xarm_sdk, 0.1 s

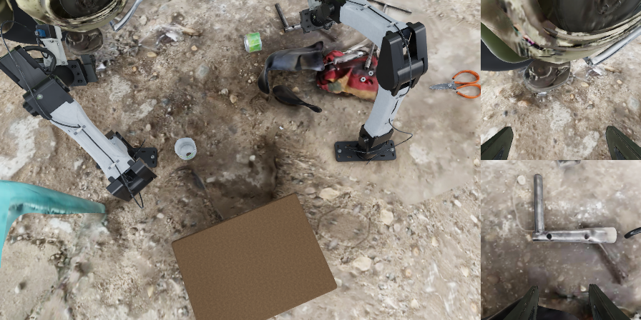R 430 -230 112, 48 11 -87, 26 -97 2, 51. L 189 448 295, 82 1 -57, 3 -100 3, 92. Camera -297 23 1026, 26 0 -96, -3 -100 -1
right.set_servo_cartesian([429.6, -230.0, 112.0, 178.8, -29.2, 15.5])
right.set_gripper_position(469)
left.set_servo_cartesian([189.3, 448.3, 295.0, 177.4, -55.3, 4.0])
left.set_gripper_position(850)

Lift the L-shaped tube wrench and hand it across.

right.set_servo_cartesian([469.2, -190.5, 92.0, 178.7, -32.3, 17.4])
right.set_gripper_position(464)
